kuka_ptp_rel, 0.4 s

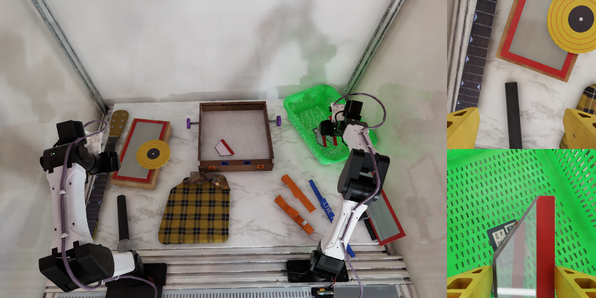R joints -17 127 99 -26 -9 -16, 548 -454 81, 60 -4 -80, 0 -100 4, 46. L joints 19 79 86 -72 2 7, 296 389 251, 40 8 -91, 18 -98 -1, 60. Camera -104 1 986, 52 0 -85, -2 -100 -1

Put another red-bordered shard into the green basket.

R: PTP_REL {A1 0.09, A2 0.36, A3 -1.59, A4 1.62, A5 0.20, A6 -0.04}
R: GRIP(34.7)
L: GRIP(60.3)
